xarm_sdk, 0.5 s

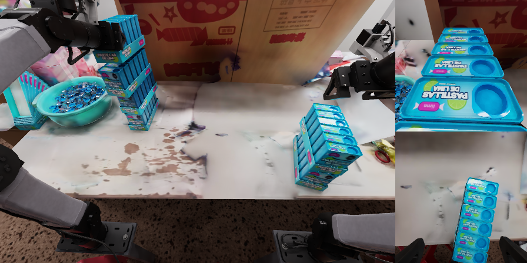R 277 -350 315, 49 0 -87, 0 -100 0, 92. L 470 305 385, 93 -2 -38, -2 -100 0, 81. Camera -81 -3 564, 67 5 -74, 5 -100 -3
right.set_servo_cartesian([277.2, -350.4, 314.5, 179.9, -29.4, 0.1])
right.set_gripper_position(850)
left.set_servo_cartesian([470.1, 304.7, 384.6, 179.3, -67.7, -0.5])
left.set_gripper_position(752)

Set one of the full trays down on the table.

left.set_servo_cartesian([472.9, 304.2, 399.0, 179.6, -71.1, -0.9])
left.set_gripper_position(577)
